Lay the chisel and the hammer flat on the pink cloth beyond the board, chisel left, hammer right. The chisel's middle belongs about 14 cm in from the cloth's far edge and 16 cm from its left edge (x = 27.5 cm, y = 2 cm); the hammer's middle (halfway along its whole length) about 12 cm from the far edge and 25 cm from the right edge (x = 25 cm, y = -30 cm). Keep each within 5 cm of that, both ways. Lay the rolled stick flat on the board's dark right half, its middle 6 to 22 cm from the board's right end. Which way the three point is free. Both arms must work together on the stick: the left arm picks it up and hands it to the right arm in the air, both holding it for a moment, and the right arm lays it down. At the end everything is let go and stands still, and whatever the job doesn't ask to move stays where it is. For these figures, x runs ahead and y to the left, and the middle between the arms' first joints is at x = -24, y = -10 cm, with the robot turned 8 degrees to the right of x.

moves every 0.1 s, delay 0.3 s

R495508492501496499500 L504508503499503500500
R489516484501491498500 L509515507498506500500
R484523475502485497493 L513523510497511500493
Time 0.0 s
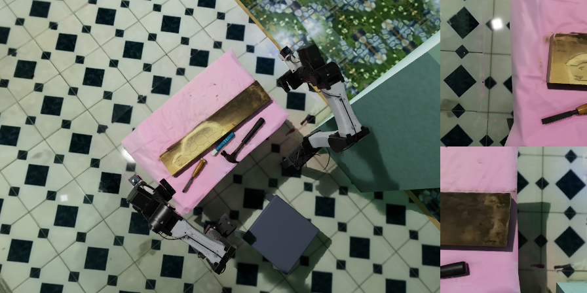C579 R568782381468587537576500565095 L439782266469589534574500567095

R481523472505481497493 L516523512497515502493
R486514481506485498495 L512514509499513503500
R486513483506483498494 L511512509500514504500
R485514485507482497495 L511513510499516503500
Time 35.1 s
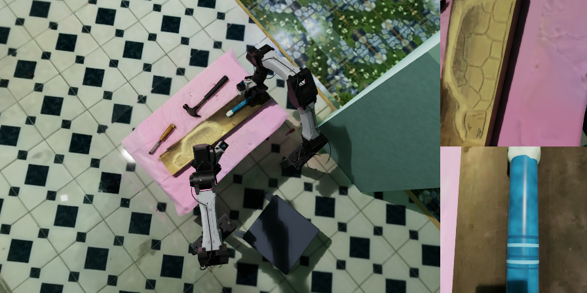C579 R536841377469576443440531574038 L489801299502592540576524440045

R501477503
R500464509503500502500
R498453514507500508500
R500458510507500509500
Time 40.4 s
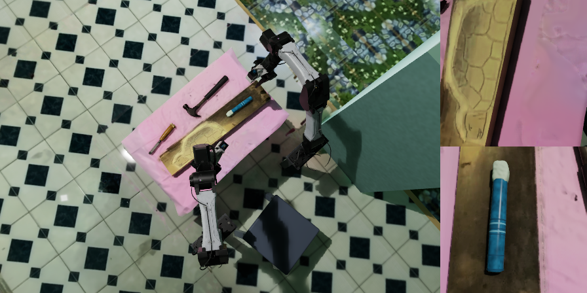C579 R538817387452578461436499577039 L489801299502592540576525440045

hold
hold
hold
hold
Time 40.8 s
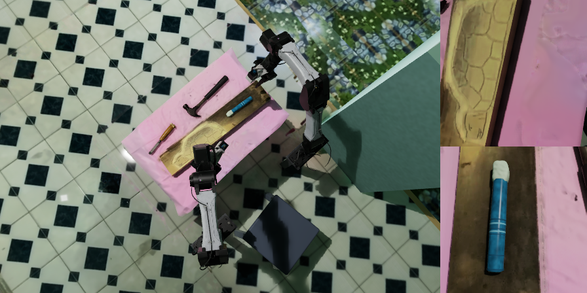C579 R538817387452578461436499577039 L489801299502592540576525440045

done
